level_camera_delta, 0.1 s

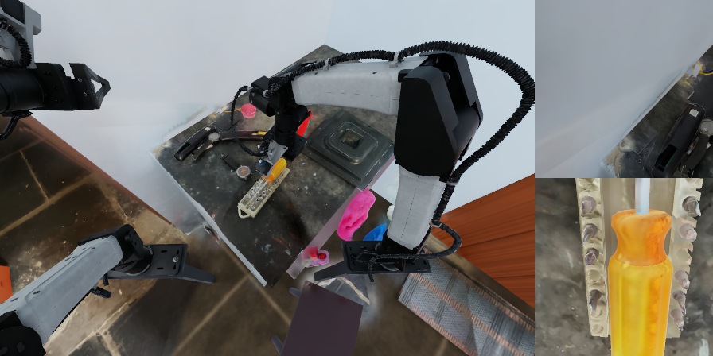R 51 493 348, 1 100 -2, -82 2 57, 45. L -352 245 339, 0 54 84, 100 1 -1, 94. Camera 565, 1 87 50, 100 -1 0

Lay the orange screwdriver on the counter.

R499517508501501501499 L500500500
